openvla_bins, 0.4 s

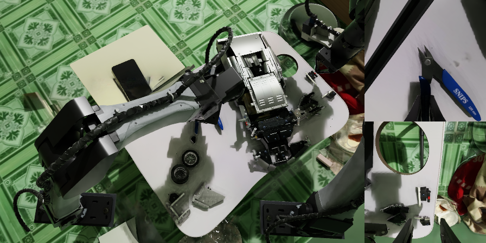R 393 -154 711, 2 26 96, 78 -60 15, 36. L 50 -28 733, 5 5 100, 97 22 -6, 13. Camera 728, -2 -26 -97

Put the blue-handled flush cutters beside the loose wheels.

109 140 94 129 128 83 101 94 143 104 129 128 127 0
